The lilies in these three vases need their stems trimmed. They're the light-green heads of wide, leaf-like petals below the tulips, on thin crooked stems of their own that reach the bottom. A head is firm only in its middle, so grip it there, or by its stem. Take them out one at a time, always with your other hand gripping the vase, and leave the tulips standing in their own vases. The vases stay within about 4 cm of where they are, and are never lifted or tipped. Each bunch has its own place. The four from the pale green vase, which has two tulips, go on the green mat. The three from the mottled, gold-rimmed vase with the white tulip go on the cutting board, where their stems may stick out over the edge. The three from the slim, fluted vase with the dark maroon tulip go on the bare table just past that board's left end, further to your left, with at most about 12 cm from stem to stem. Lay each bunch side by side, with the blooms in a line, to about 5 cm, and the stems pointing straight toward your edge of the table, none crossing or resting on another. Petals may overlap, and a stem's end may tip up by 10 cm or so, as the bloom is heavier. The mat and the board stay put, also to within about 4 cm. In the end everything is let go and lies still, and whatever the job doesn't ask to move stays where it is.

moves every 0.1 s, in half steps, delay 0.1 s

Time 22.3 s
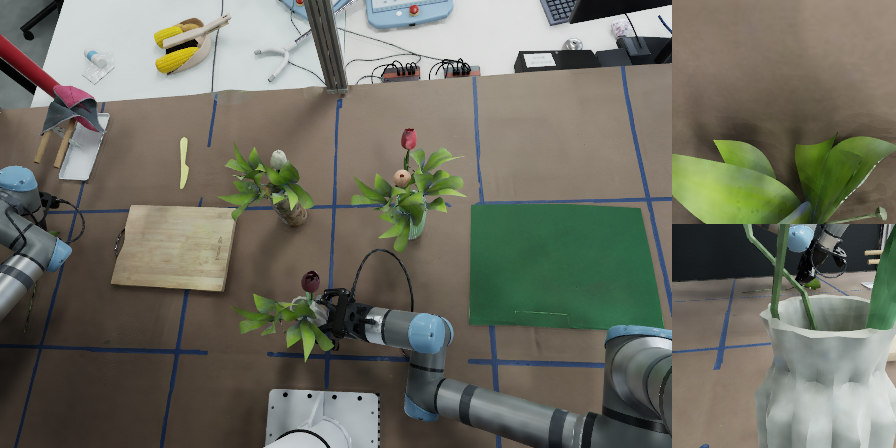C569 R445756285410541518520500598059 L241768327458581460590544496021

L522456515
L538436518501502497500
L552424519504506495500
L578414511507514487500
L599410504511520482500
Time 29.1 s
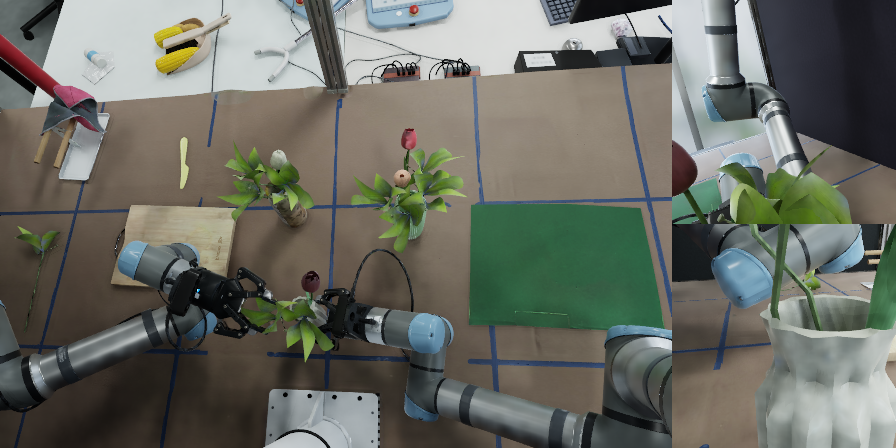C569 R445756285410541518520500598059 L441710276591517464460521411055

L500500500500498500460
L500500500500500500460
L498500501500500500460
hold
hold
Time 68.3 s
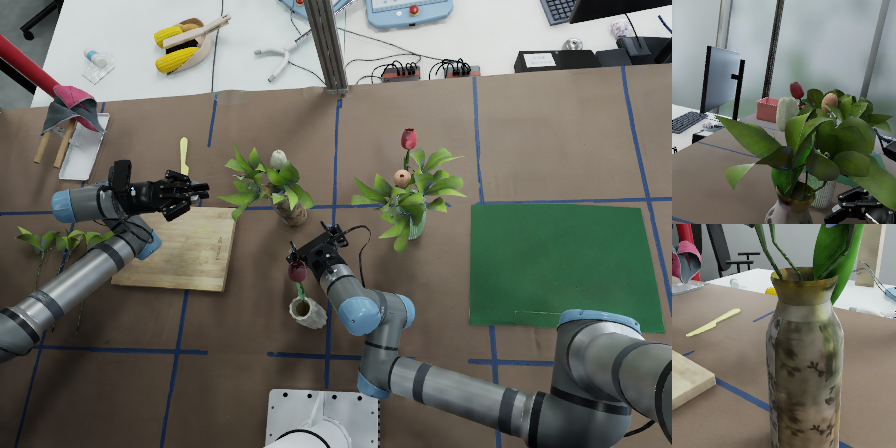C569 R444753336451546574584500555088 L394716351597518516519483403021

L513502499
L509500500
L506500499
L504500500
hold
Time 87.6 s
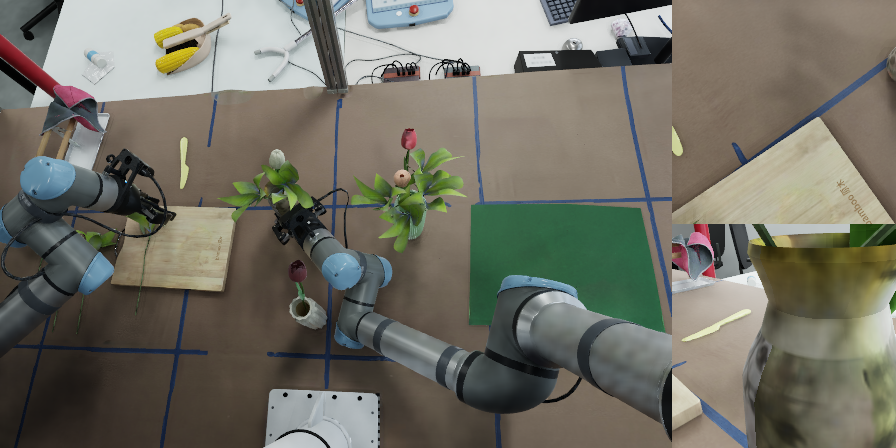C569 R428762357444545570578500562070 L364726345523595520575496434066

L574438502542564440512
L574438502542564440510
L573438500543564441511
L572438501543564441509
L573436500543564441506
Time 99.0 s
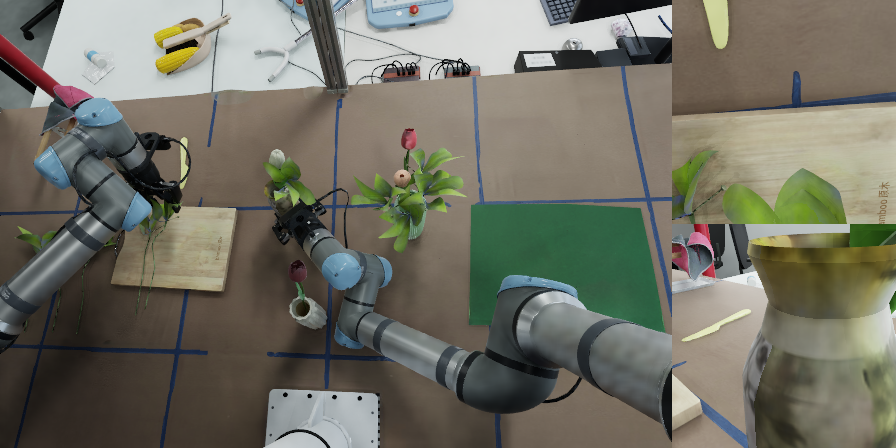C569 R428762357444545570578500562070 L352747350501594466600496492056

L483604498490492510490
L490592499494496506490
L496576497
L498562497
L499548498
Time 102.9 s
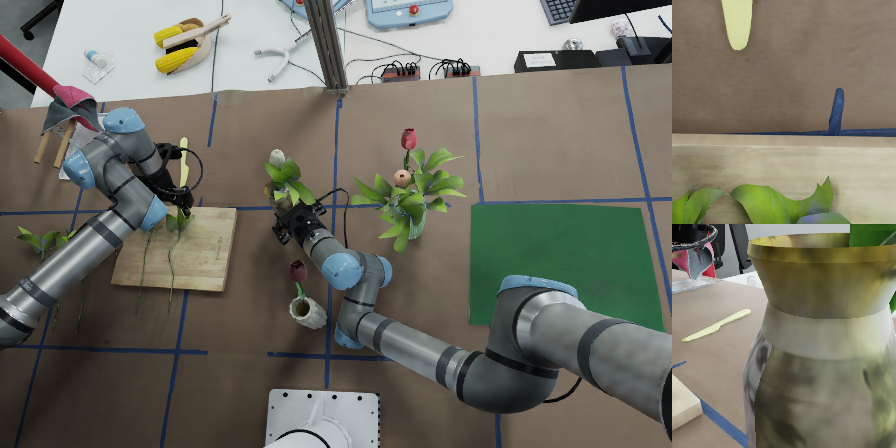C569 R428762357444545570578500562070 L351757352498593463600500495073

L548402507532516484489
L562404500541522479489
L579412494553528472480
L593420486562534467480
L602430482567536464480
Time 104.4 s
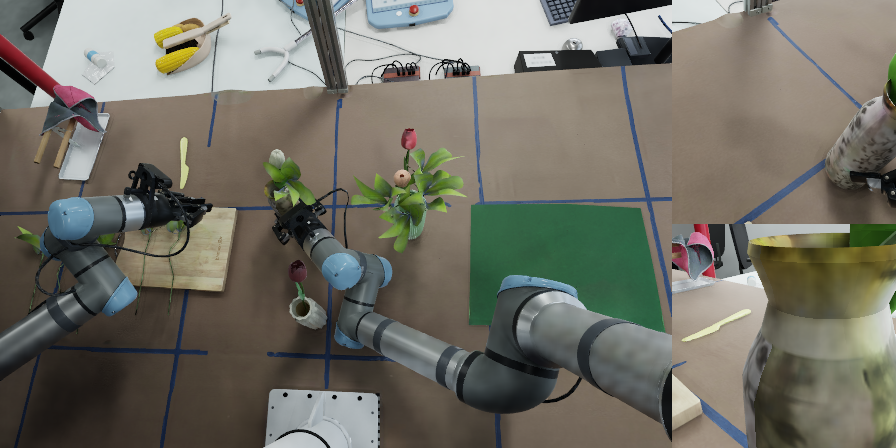C569 R428762357444545570578500562070 L390726346549576543575489435024

L591452465574540461493
L589452466574540461500
L590454468572538462500
L588462473567536464500
L588470480560532468500
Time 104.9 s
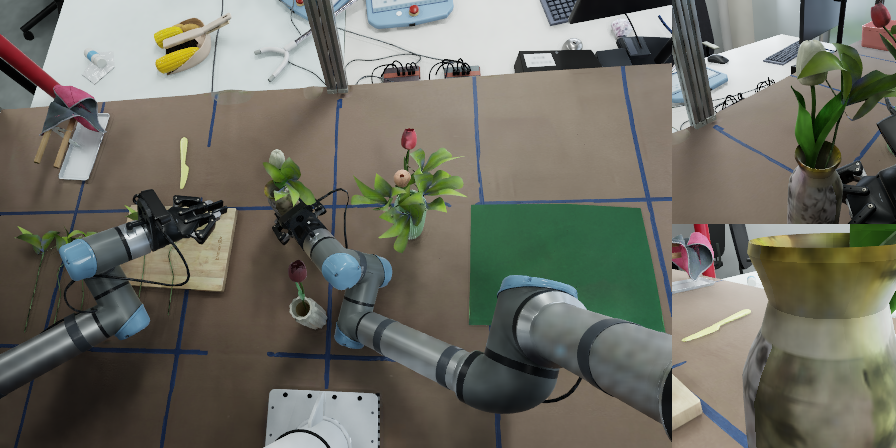C569 R428762357444545570578500562070 L403720342570548553560502420017

L581482489550526474500
L573492496540522477500
L562504504528514484500
L554512511519510489500
L538512511510506494500
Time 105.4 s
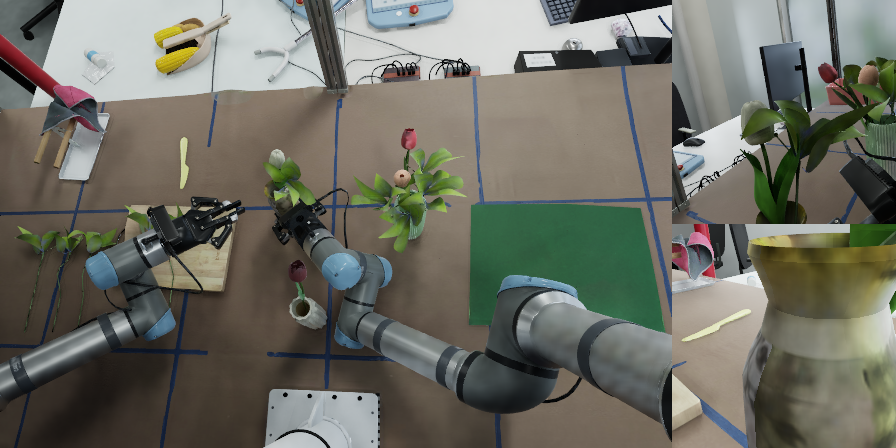C569 R428762357444545570578500562070 L416717341582523552549517415017

L525510507505504497500
L514506504
L507504501
L504504500
hold
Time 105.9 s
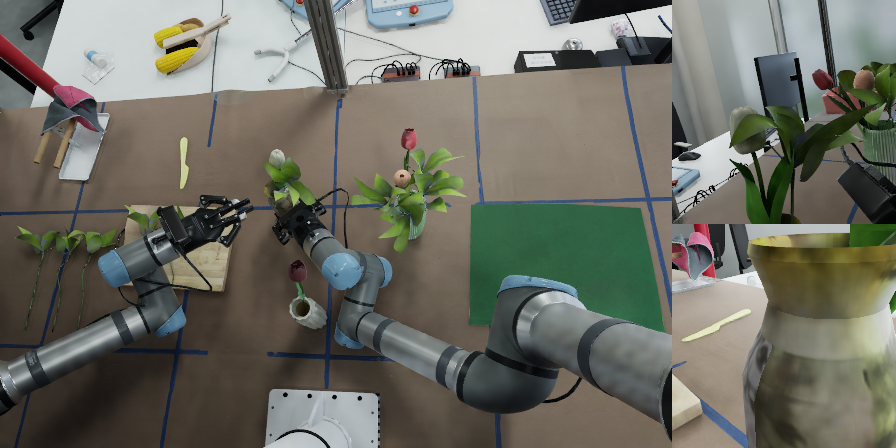C569 R428762357444545570578500562070 L419718342583521551548518414017

hold
hold
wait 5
L510502506
L521504513
L537508525500502500500
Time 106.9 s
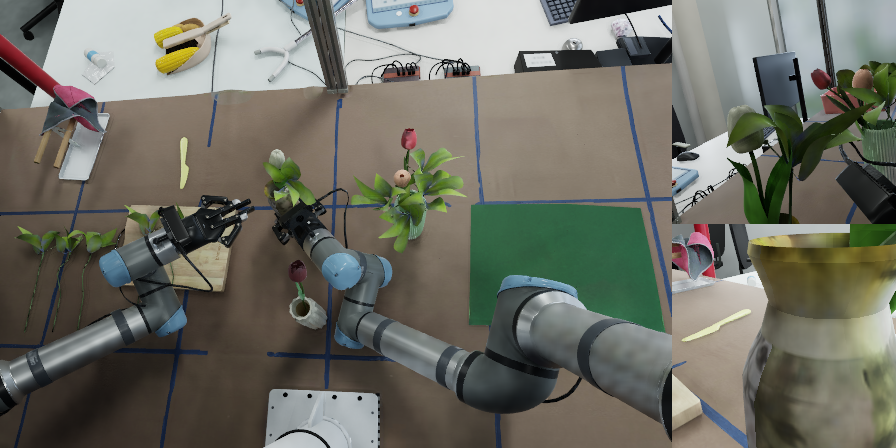C569 R428762357444545570578500562070 L420719342583521551548518414017

L551512533498504501500
L563514543
L571516549499506503500
L575516552
L577516551
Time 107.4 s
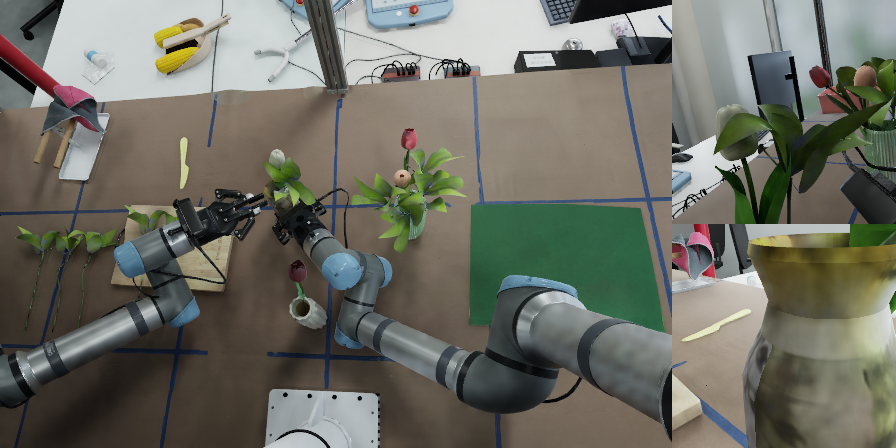C569 R428762357444545570578500562070 L428721347584522549546518413017

L570514548498504501500
L564514544
L554510539
L544508533
L534506527
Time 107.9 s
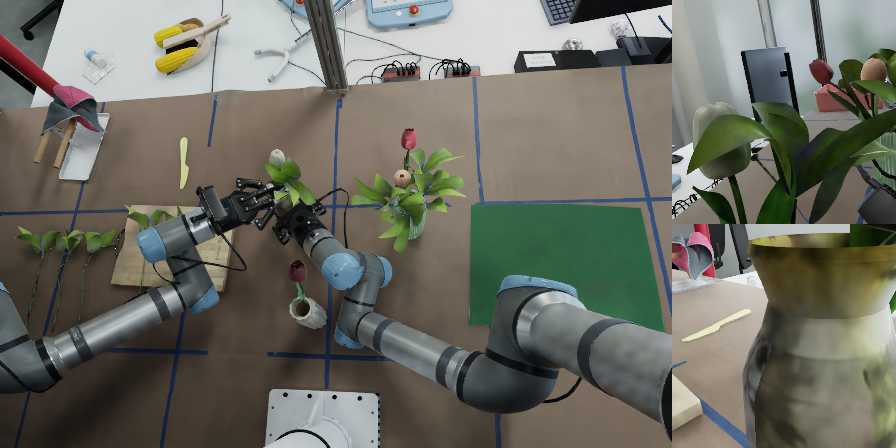C569 R428762357444545570578500562070 L438723354585522547544517412017

L527504524
L519502517500500500484
L511500512500500500484
L505498509500500500484
L501498506
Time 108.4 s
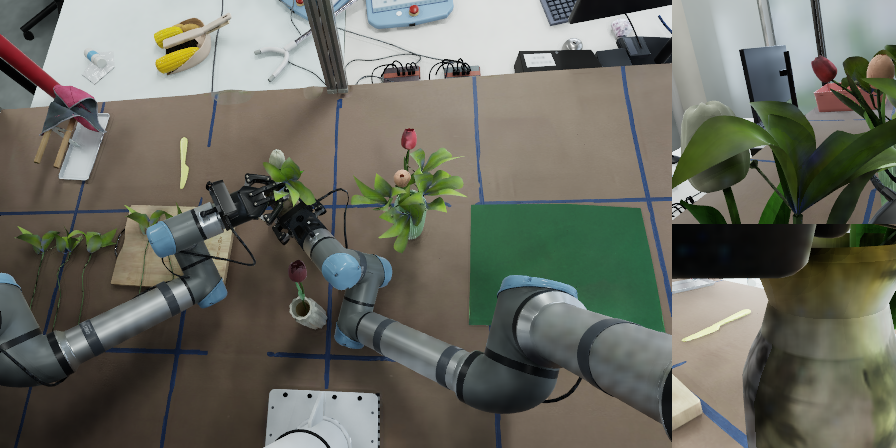C569 R428762357444545570578500562070 L442724356585523547544517412012

L500498504500500500494
R502504499
hold
hold
hold
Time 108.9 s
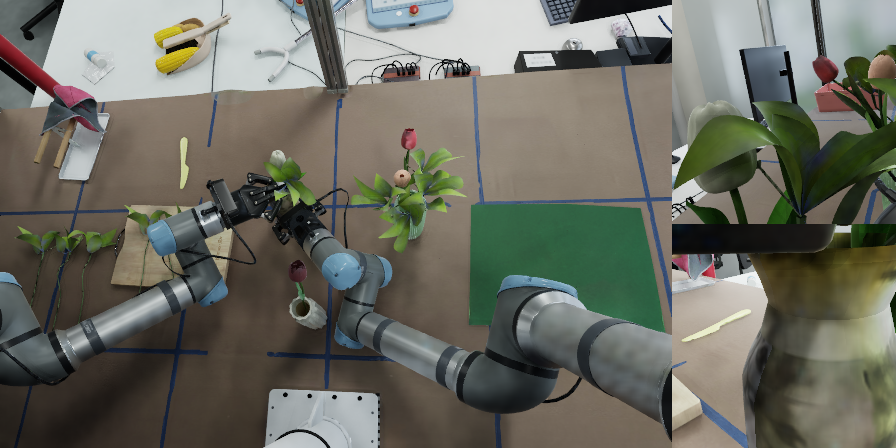C569 R428762357444545570578500562070 L442724356585523547544517412003

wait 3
L499492498
L501484497
L503468496
L502458495
L505438493
L506424490
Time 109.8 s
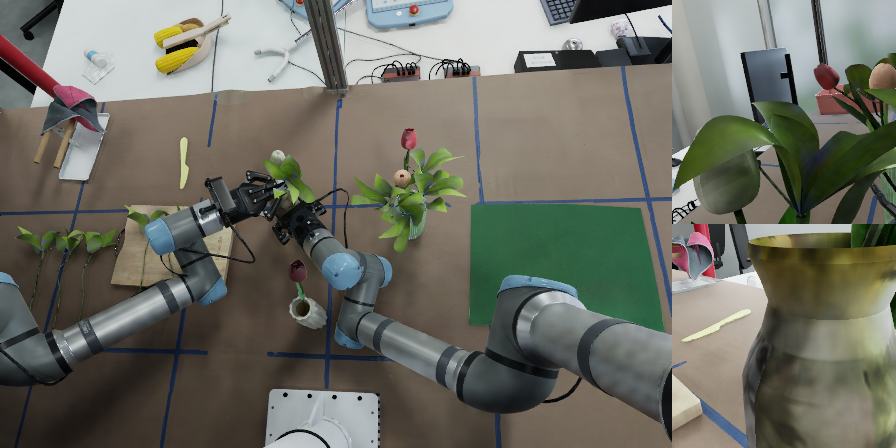C569 R428762357444545570578500562070 L442720356585522547544517412003

L508404489
L509390488
L510376485
L510368485
L512360484
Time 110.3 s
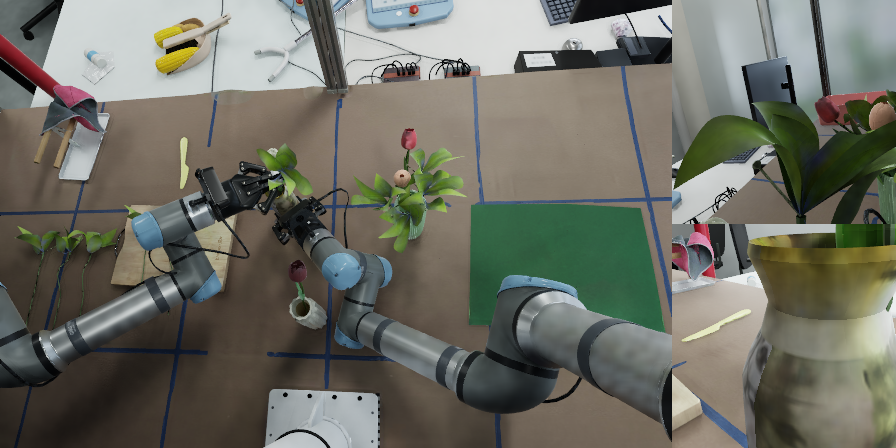C569 R428762357444545570578500562070 L444704355585522547544517412003

L511358482
L510356485
L508358486
L507368487
L505378488
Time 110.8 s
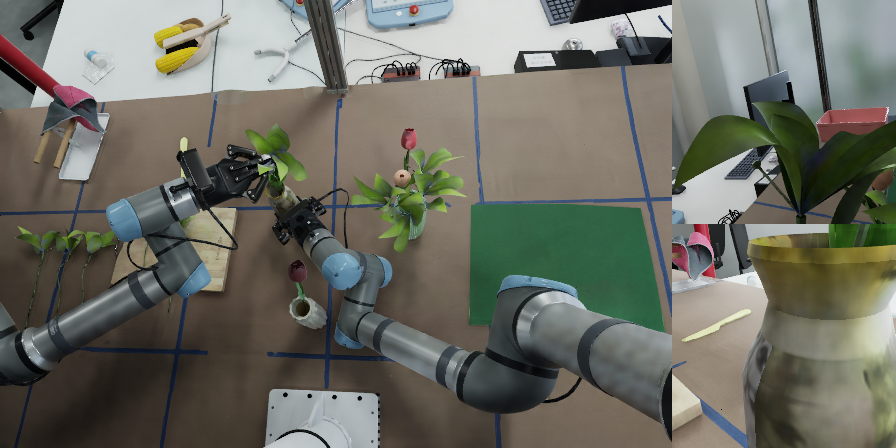C569 R428762357444545570578500562070 L445682353585522547544517412003

L504396491
L503408494
L504434495
L503456496
L503476496
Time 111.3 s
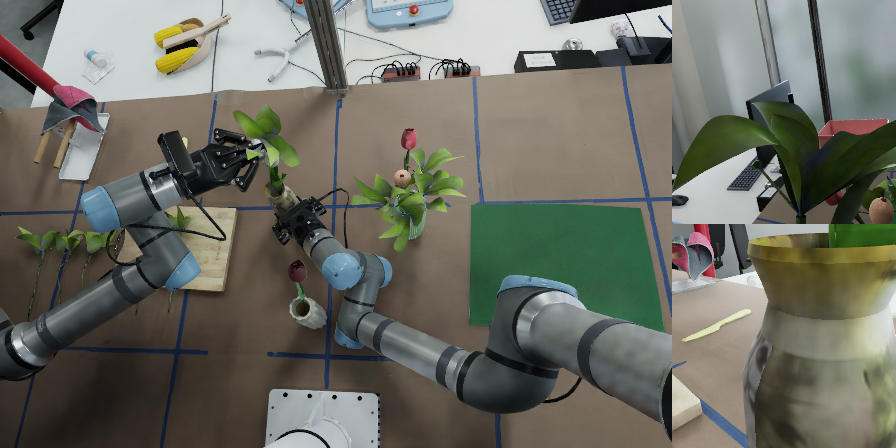C569 R428762357444545570578500562070 L446669352585523547544517412003

L501488497
L501494497
hold
hold
hold
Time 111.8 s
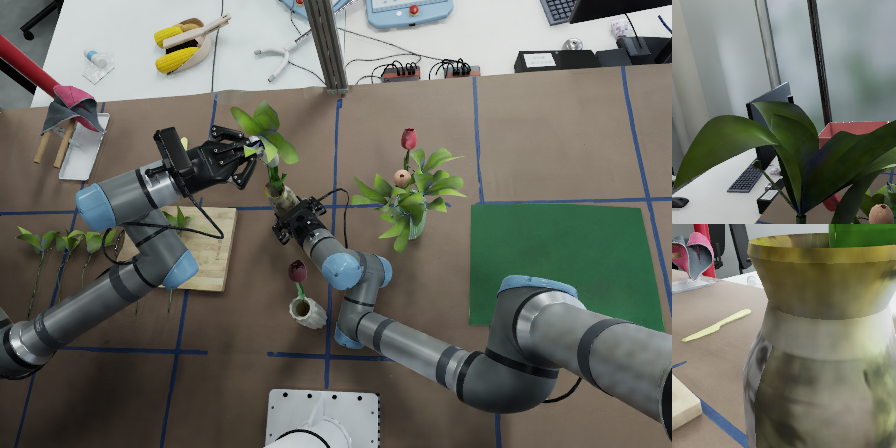C569 R428762357444545570578500562070 L446667352585523547544517412003

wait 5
L492494498499498503498
L482484496496496505498
L456488491486490512498
L429494485479484519498
L396514478467476528498
L369530471458468535498
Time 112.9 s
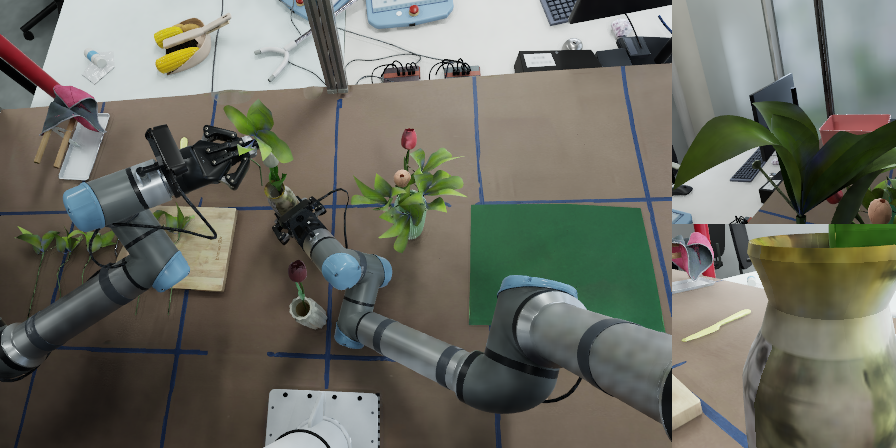C569 R428762357444545570578500562070 L441666350582530549547514413003

R502504499500500500518 L347558465447462541498
R502504499500500500518 L332580462440456545498
R502504499500500500518 L331604460435452543498
R502504499500500500519 L332622462432448543498
R507500492499500498518 L341638463430444539498
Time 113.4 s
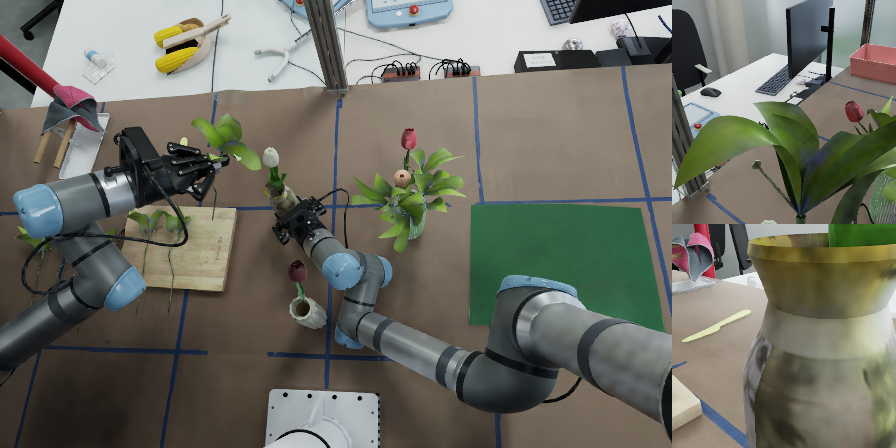C569 R428762358445545570578500562086 L418676346561561551563502422003

R510492485 L350648465429442538498
R516486475 L358658468428440536498
R524482468 L366664470427440534498
R532478459 L372672473429438533498
R539474451 L378678475429438533498
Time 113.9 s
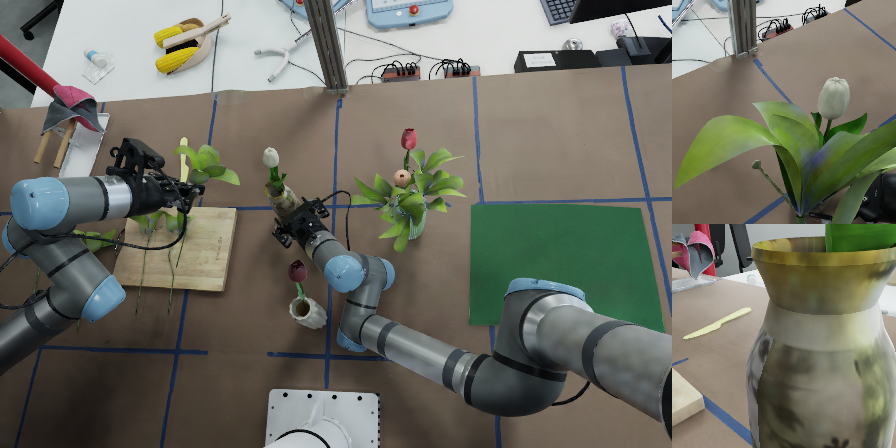C569 R431761355445546569578500562088 L397699341533587537584491446003

R546470442 L382684477431438532498
R549466436 L386688477430438530498
R559462430 L394688479436440529498
R566458426503498501500 L400686481440442527498
R584454421504496500496 L415680484448450522498
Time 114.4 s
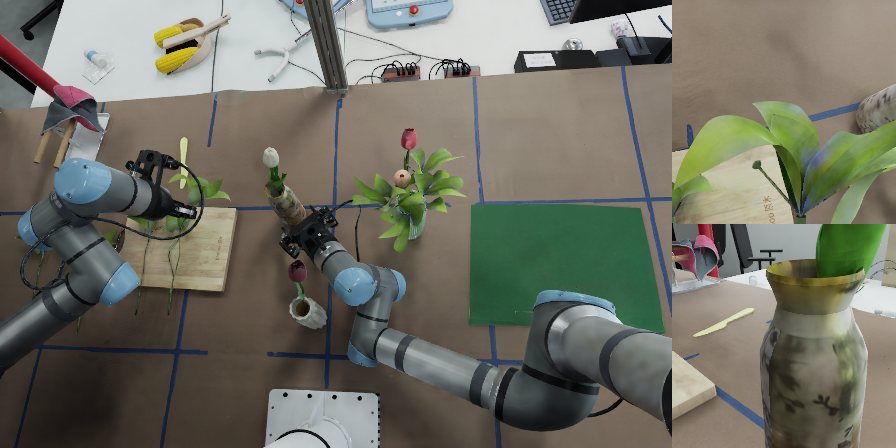C569 R438756346445546569578500562088 L380727338510599511597492478003

R601450418507492501500 L428674486456458520498
R623446417511488499484 L447658487467470514498
R641442416513484499484 L462644489476478511498
R659438420517478497474 L477624492485486506498
R673434421520474498476 L487608493490492503498
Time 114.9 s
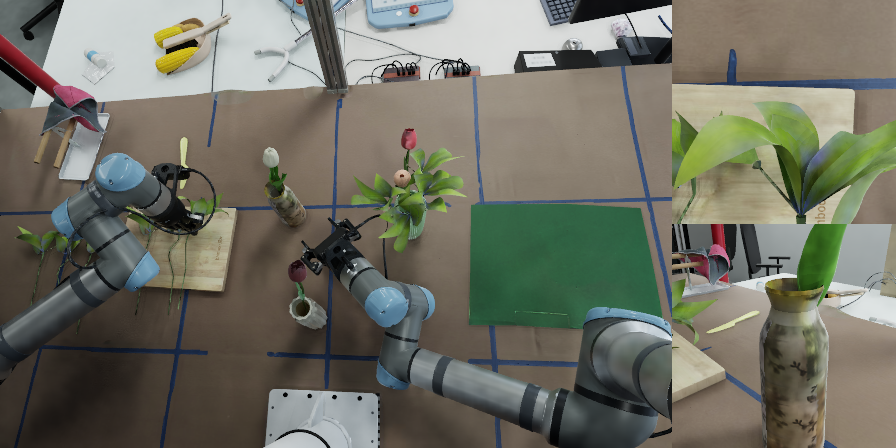C569 R455749334441543568575496567076 L371751336501600493600498498003

R684428426521470497472 L494586497497496502498
R689424432521468497476 L496570497
R694418446521468497472 L499552498
R696414452521466497476 L499540498
R696410461519466496472 L499528498
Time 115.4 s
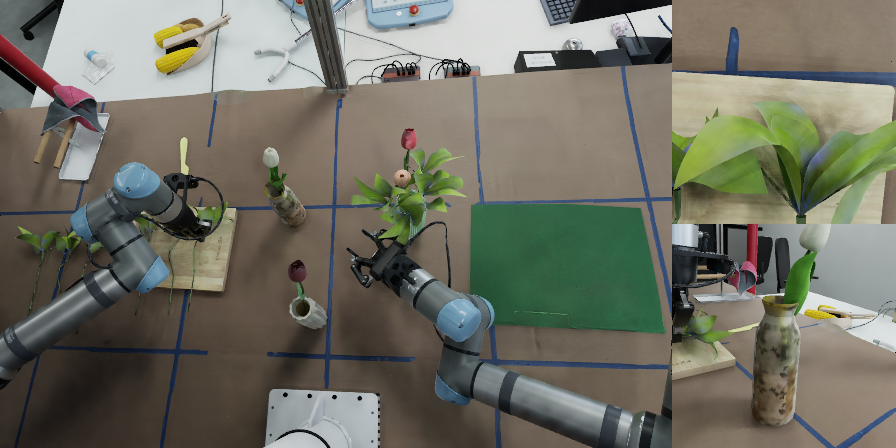C569 R483739324431537562563487577048 L370762336501600491600499499003

R697406467519464496476 L501518497
R697402474519464496482 L501512497
R694398478517464497486 L501506497
R690396483517464497494 L499504498
R686394487516464496500
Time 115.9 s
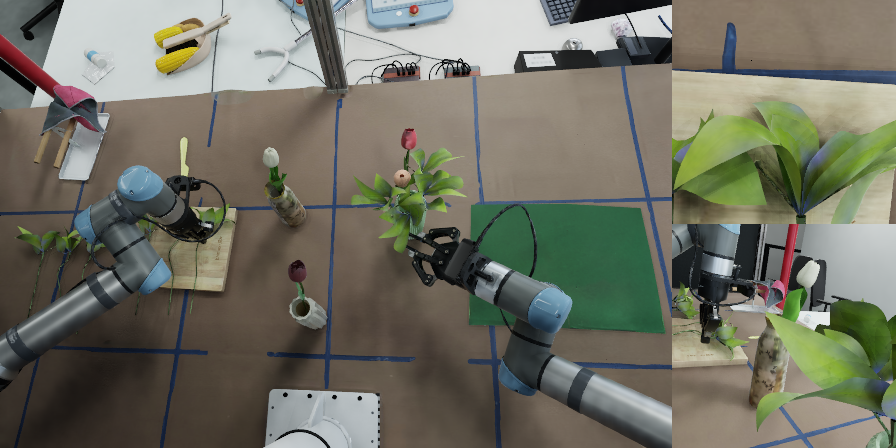C569 R513725320421533552547479585023 L370764336501600491600499499003

R664406493514466497500
R641418498514470497500
R605440503511476496500
R577460507510480497500
R540482510506486499500
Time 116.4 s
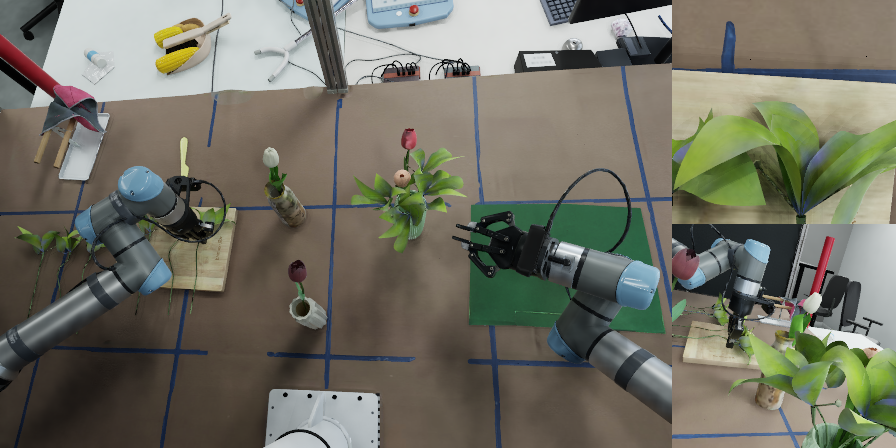C569 R534713320414531541533472590022 L370765336501600491600499499003

R514498513503490498500
R500502512502494499500
R495504507
R496502505
R497500502
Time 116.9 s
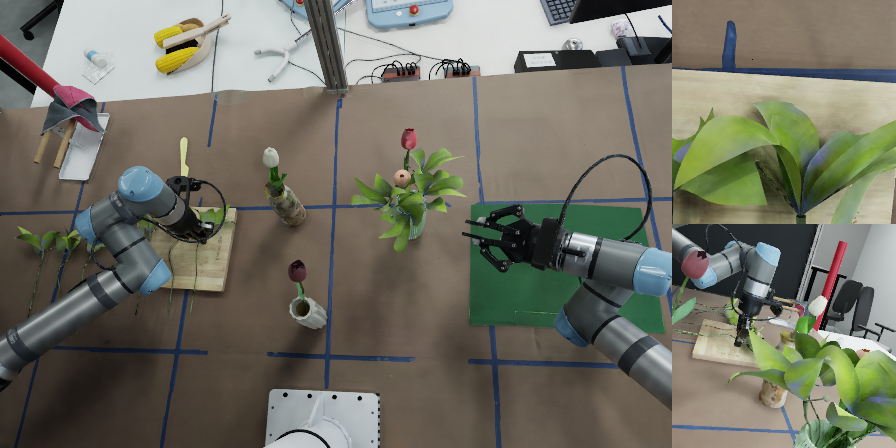C569 R536712321413531538529471591022 L370765336501600491600499499003

hold
hold
hold
L503500501500500500518
L503500501500500500518
L500500500500500500518
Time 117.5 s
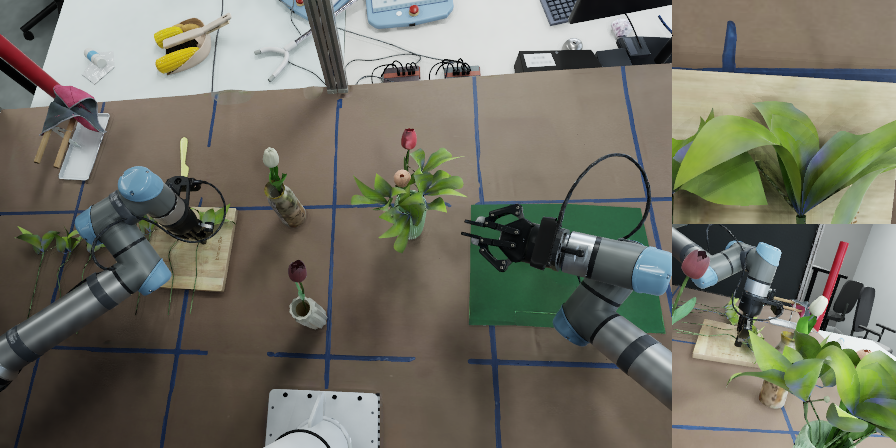C569 R535712322413531538529471591022 L370765336501600491600499499003

L500500500500500500518
L500500500500500500508
hold
hold
hold
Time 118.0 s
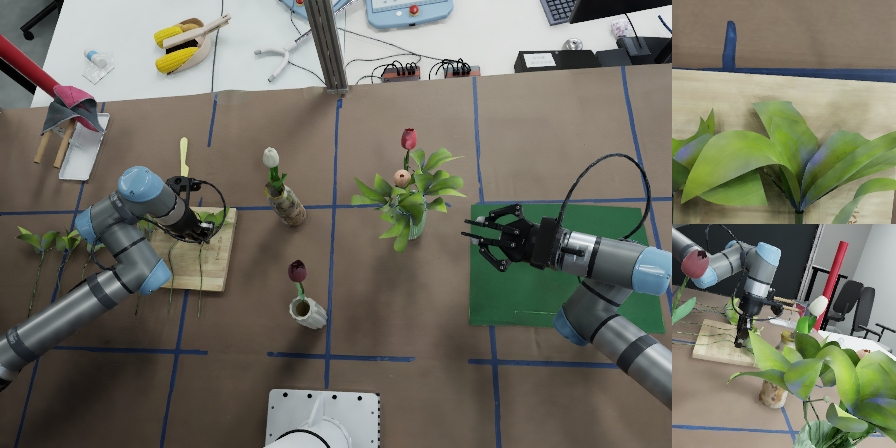C569 R535712322413531538529471591022 L370765336501600491600499499021

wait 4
L500490500
L500482500
L502464499
L499446498
L505424497500504500500
L510406494500508500500
L531386490501518502500
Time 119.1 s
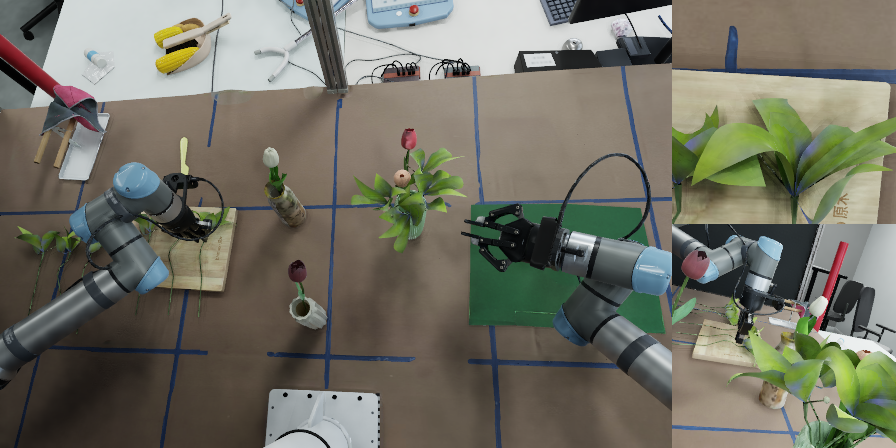C569 R535712322413531538529471591022 L370758335500600491600499498021

L551372485504528503500
L583362481506542503509
L607358479509554504509
L631356477510568506515
L652358472513578507515
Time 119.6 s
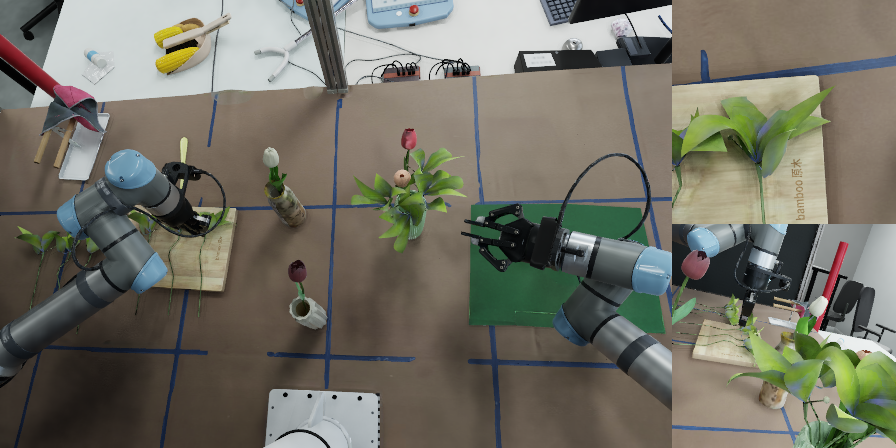C569 R535712322413531538529471591022 L381738333497600494598501479027

L662360471513584507514
L670362471514588508512
L674368471512590509514
L677372472512590509512
L678382473511592512514
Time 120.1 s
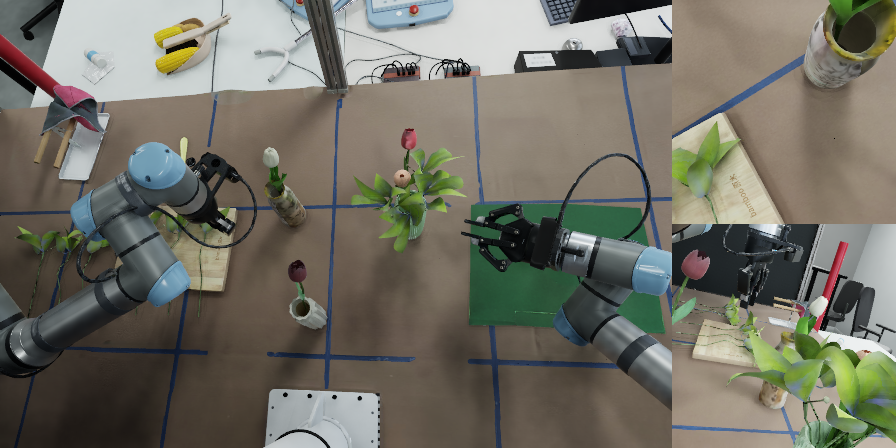C569 R535712322413531538529471591022 L406718329493600503579508439041

L679390475511594512513
L681400479510596513514
L682408480510596513512
L682416480509598516515
L682422480509598516512
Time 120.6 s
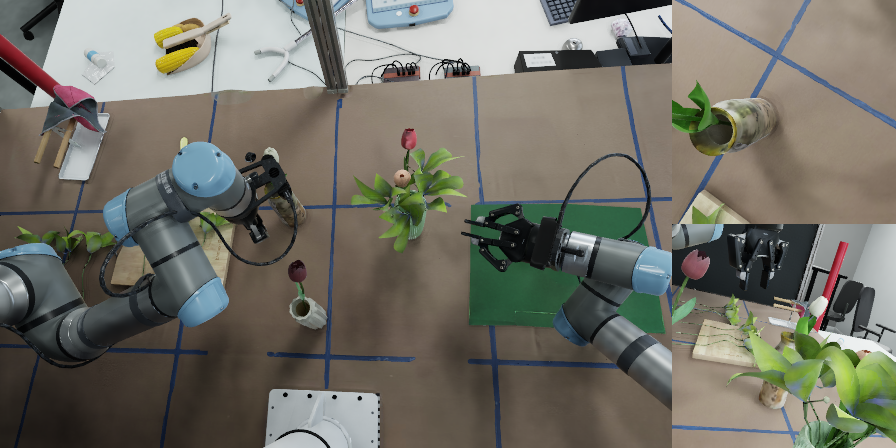C569 R535712322413531538529471591022 L433703326490599513540516410058

L677432476509598516514
L674442471509598516512
L667458463508598518512
L662472457508596518510
L655488449508596518511
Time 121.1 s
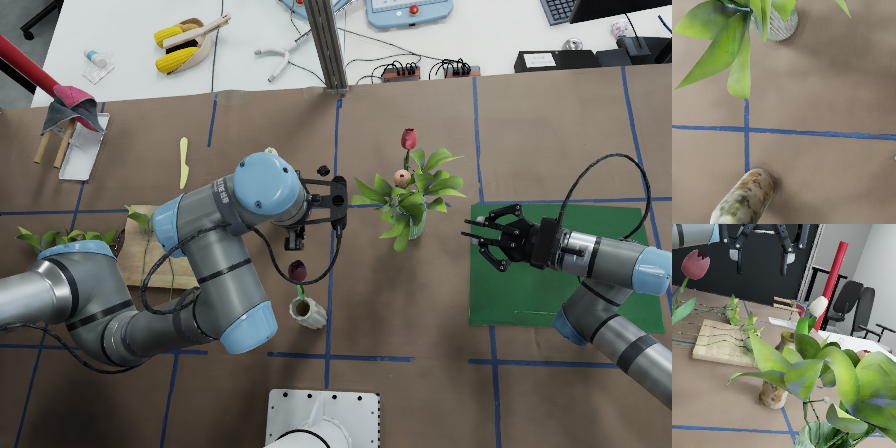C569 R535712322413531538529471591022 L459694322491597522489521403072

L651500442506596519509
L646512441506598519510
L643520440506598519509
L635532450506598522508
L628544458506598522507
